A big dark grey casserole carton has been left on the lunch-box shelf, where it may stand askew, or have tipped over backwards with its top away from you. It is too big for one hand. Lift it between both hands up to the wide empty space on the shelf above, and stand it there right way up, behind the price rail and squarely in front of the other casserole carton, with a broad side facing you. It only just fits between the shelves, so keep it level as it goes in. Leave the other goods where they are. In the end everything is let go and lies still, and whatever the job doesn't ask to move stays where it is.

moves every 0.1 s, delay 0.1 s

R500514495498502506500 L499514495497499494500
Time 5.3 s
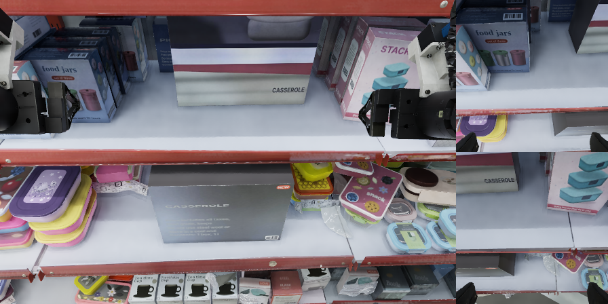C543 R562568343496559581600503503093 L427562340499552586600501500093

R501528490495503511500 L499529490494499488500
R500532489495503513500 L500533489493499486500
R497533489495503515500 L503534488492499483500
R494534490495502517500 L506534488493500481500
R494530492496502516500 L506532489493500482500
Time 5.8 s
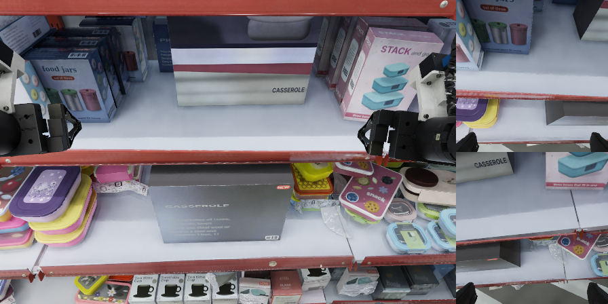C543 R563578339493564577599514497093 L425573337503558581599488504093

R494532494496502517500 L507536489492500481500
R493533495497502518500 L509536490492501480500
R493529496497502516500 L508533492493501481500
R492530497497503517500 L509535493493500481500
R491531499498503517500 L510537495492500479500
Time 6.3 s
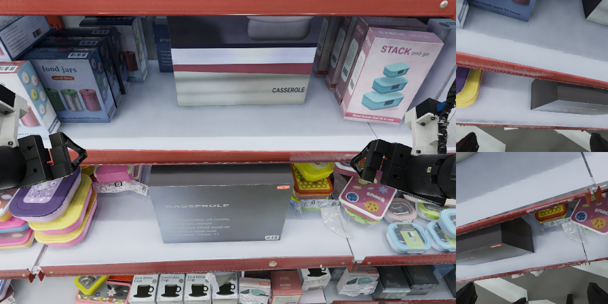C543 R562594336484569571593534489093 L426589333515565575594467509093

R493530500498503516500 L508533496493500481500
R492532501497503517500 L507533498493499481500
R492531504497503517500 L507533500494499481500
R492529504497503516500 L508529501496499483500
R492531505497503517500 L507530503495499482500
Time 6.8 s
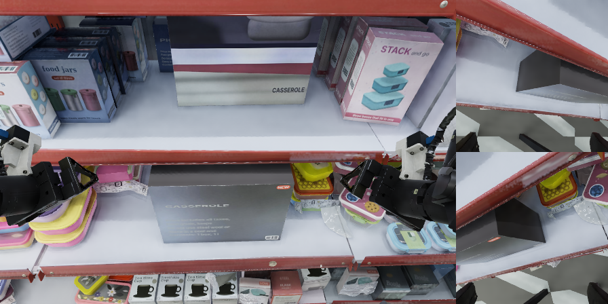C543 R560608334475570567585548480093 L427604332528570566585450517093

R492531507498504517500 L508531505495499481500
R492528507498504516500 L507527505496499483500
R491529509498504516500 L508530506495498482500
R490529512498504517500 L508530509495497481500
R490526511499503515500 L507527509496498482500
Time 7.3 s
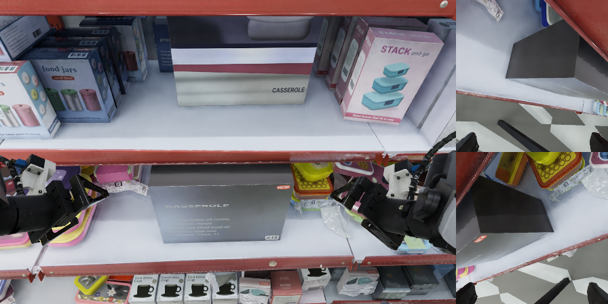C543 R558622335466570563573561470093 L430619333541569560573436525093

R489527513498504516500 L509529510495498481500
R487526516499504517500 L510529513495498481500
R488524516499503516500 L510525513496498483500
R487525517499503516500 L512527514495498482500
R486524520500504516500 L514527517495498481500
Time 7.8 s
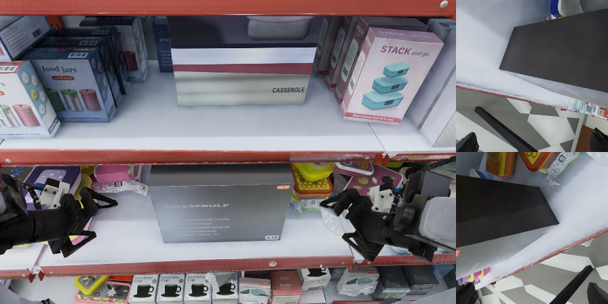C543 R555636338457569558558571459093 L431634336552566554557426535093

R486521519500503515500 L513524517495498481500
R486522520499504516500 L513524520495498481500
R486521524499505517500 L511521527496497481500
R486518523500504515500 L510518527497498482500
R486517528500504516500 L512519528495497481500
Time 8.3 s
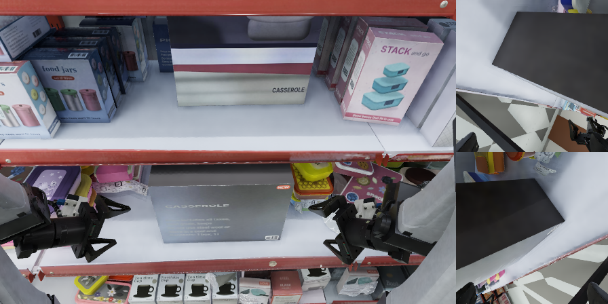C543 R549651344447565555539576448093 L436649342565558549539419545093

R487515533501504517500 L514519528494497479500
R488513531501504516500 L513517525494497481500
R485514529499504516500 L515517526493497480500
R484512527498504516500 L515515526493497480500
R483513527498503516500 L515515527493498480500
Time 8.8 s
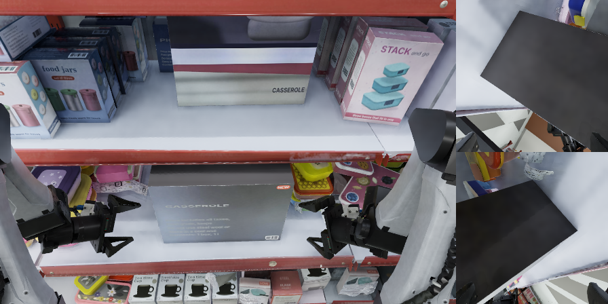C543 R545659354441558556523579443093 L440659352573549547521417552093

R487508517498502513500 L512508517494499484500
R489505513498502511500 L511504514494499485500
R489503512498501510500 L511502512494499486500
R488505512498501510500 L512505511494499486500
R488506509498500509500 L512505509494500487500
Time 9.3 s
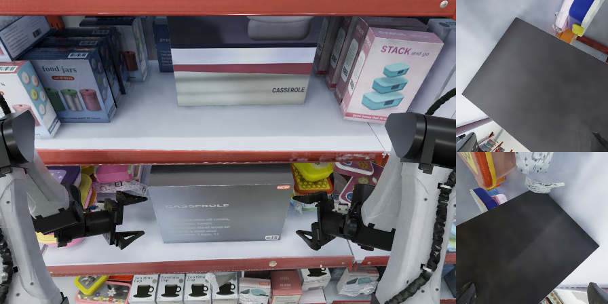C543 R543663361437552558512580441093 L442663359578542547511418556093

R490506505497500508500 L510504507494500488500
R491505504498500507500 L509503507495500489500
R491505504498499507500 L509503505495500490500
R490506503498499507500 L510504504495500490500
R490506503498499507500 L509504504495501490500
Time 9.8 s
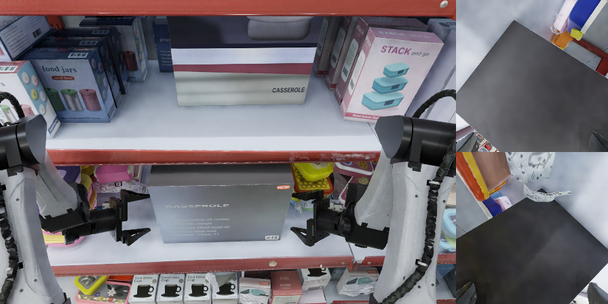C543 R541665365436549558505579439093 L444665362580538546503420559093

R491504501498499505500 L508502502496501492500
R493502499499498504500 L506501500497501493500
R494501497499498503500 L506500497497501494500
R495502497499498502500 L506500496497502494500
R495502496499498502500 L506501496497502495500
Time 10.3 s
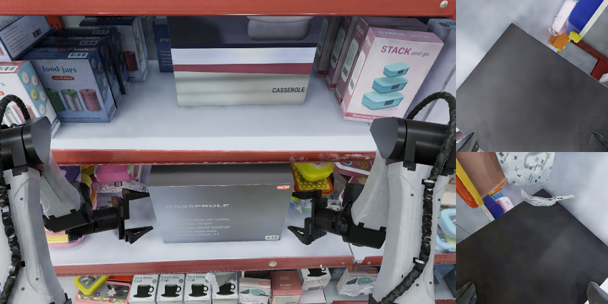C543 R540666366434548558502578438093 L445666364581536547501420560093

R495502496499498502500 L506501496497502495500
R495502497499498502500 L506501496497501496500
R496502497 L505501496497501496500
R497501498 L503501497498501498500
L501500498
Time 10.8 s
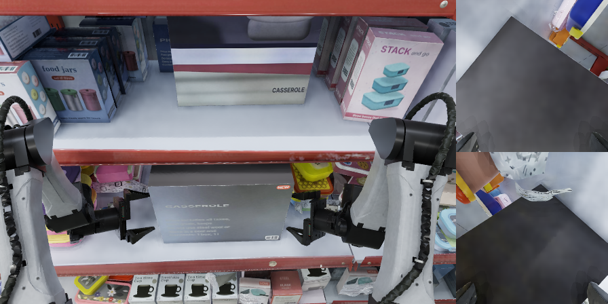C543 R539666365433547557501578437093 L446666363583533545498421562093

hold
hold
hold
hold
hold
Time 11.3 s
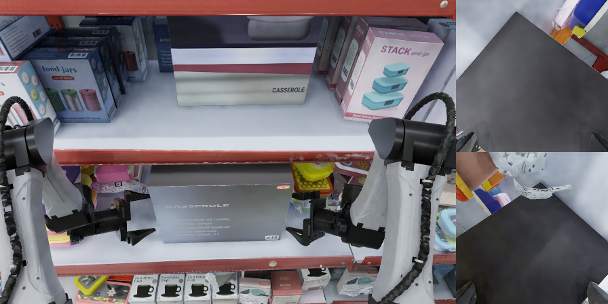C543 R538666365432547557501578437093 L446666363583533544498422563093

hold
hold
hold
R498497503 L502497501
R496494507 L505494501
R487493504500496503500 L513494499500503497500
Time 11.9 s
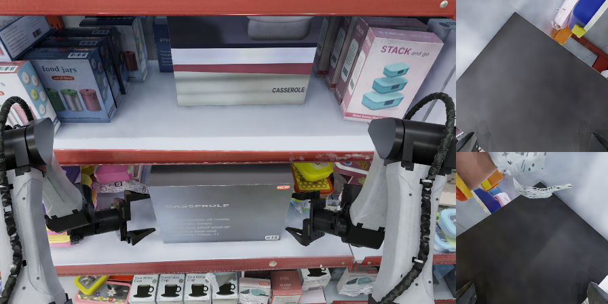C543 R538666365432547556501577437093 L446666363583533544498422562093

R481492500500493505500 L520494496499506494500
R479491496500490507500 L520493495499507493500
R474490492500487510500 L518493494498507492500
R469488488500484512500 L521493492498508491500
R464487484500481514500 L525493489498510490500
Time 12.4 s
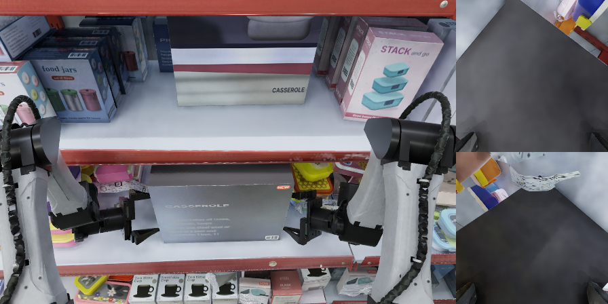C543 R536666366430547554501576436093 L450665363586532540499422563093

R460483475499477519500 L528490483497511486500
R457480468498473524500 L532488477496512483500
R458480467498474524500 L531488476496511483500
R460478460498473526500 L533487469495511483500
R461476455497473528500 L535486464495511483500
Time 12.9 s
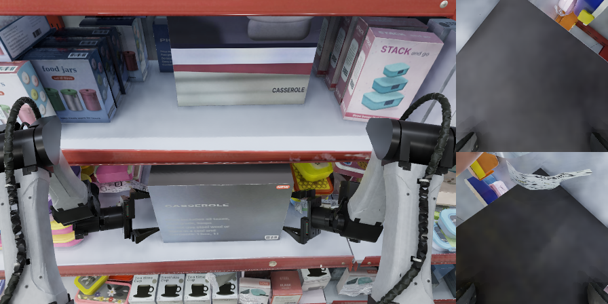C543 R535666366425544550502577436093 L450665363588530537500423563093

R461475450497473529500 L537486460494510482500
R461475452496475528500 L537486463494510482500
R462474453496477528500 L537486464494509482500
R462473455496478528500 L536485465494509482500
R462473454495479529500 L537485464493509483500
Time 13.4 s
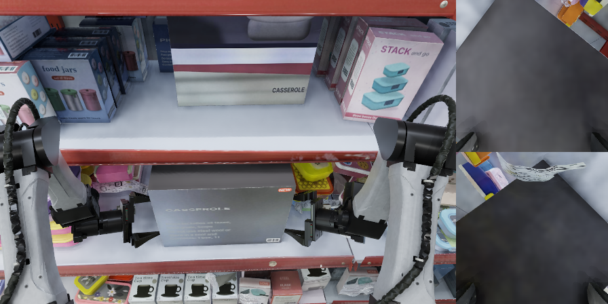C543 R536666363419539544503577437093 L451665359590528534500423564093

R462473454495480529500 L537485465494509483500
R462472453494481529500 L537485464493508483500
R462472454494481529500 L537484466493508483500
R461472456494482529500 L536484468494508484500
R460472459494483528500 L535484471494508484500
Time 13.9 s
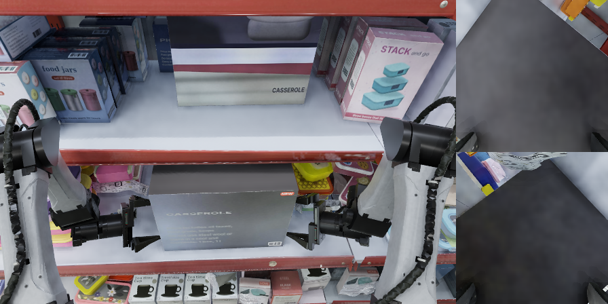C543 R537666361416536540504578437093 L452665357591526533499423564093

R460472460494485527500 L534484473494507484500
R460472462493486526500 L534484474494507485500
R460472463493486526500 L534485475493507485500
R460472462493486526500 L534484476494507485500
R460472462493486526500 L534484476494507485500
R460472462493486526500 L534485476494507485500
R459471462495484527500 L535484476495507485500
R458471462496483527500 L536483476496508485500
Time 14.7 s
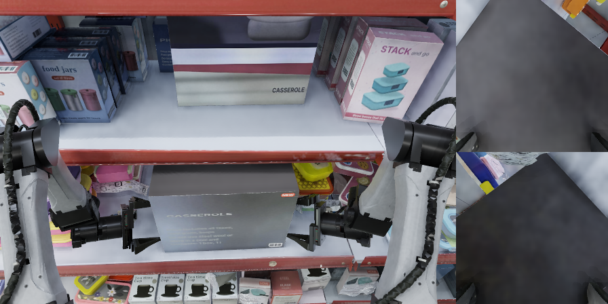C543 R537666360415535539504578437093 L452665356591526532499423564093

R457465465496482529500 L537478478496509484500
R456460468496482531500 L539472480496509482500
R458449471495483532500 L538461481495509480500
R459438475495484534500 L537450485496508479500
R459439474495486533500 L537451486496507479500
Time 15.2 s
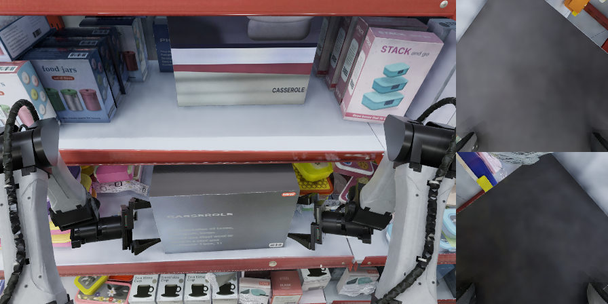C543 R537665360412535533506577436093 L453664354592525530499425566093

R458441473497487533500 L536454487498506480500
R458442473498488533500 L535456489500506481500
R457443476499489532500 L535458491501506481500
R457443478500489532500 L534458492501506481500
R457444479501490531500 L534459493502505482500
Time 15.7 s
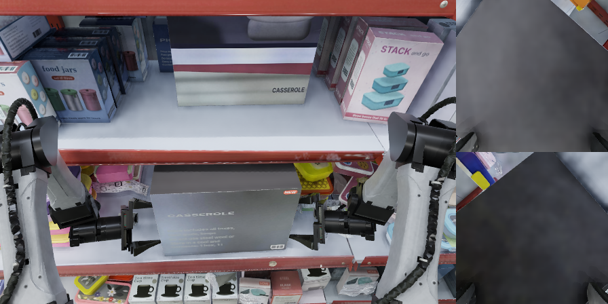C543 R538664358411535530506574433093 L453663353593525528499428569093

R457444479501490531500 L534460493502505482500
R457445480501491531500 L534461493502505482500
R457445480502491531500 L534460494503505482500
R457445481502491531500 L534460494503505482500
R457444481502490531500 L534460494503505482500
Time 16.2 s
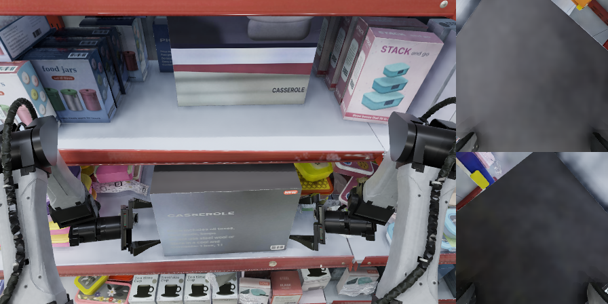C543 R538664358411534530506574433093 L453662352593525528499428569093

R457444481502490531500 L534460494502505482500
R457444481502490531500 L534460494502505482500
R500500500500500500500 L500500500500500500500
hold
R497498498 L502499500
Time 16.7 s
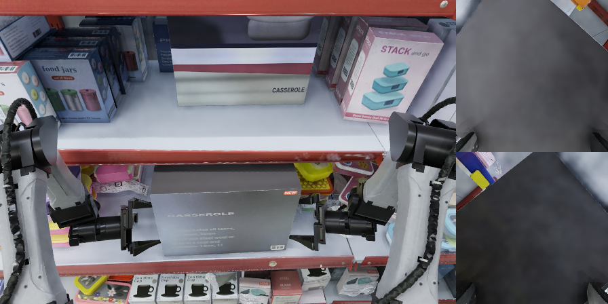C543 R539665358411535530507574433093 L452663353592526528499428569093

R494496496499498503500 L506496499
R494496496498498503500 L506496499
R494496496498498503500 L506496498499501497500
R494496496498498503500 L506496498499501497500
R494496496499498503500 L506496498499501497500
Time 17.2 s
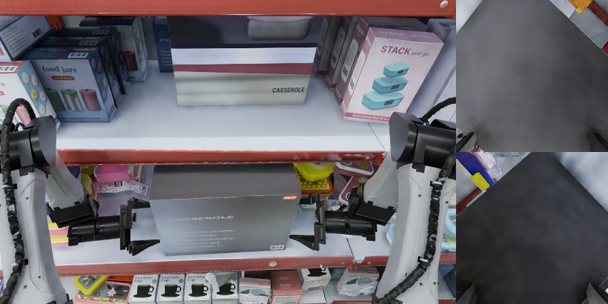C543 R538665358411535530507574433093 L452663353592526528500427568093

R494496496499499503500 L505496498499501497500
R495497496499499503500 L505496498499501497500
R495497496 L505497498
R495497496 L504497498
R496497496 L504497498
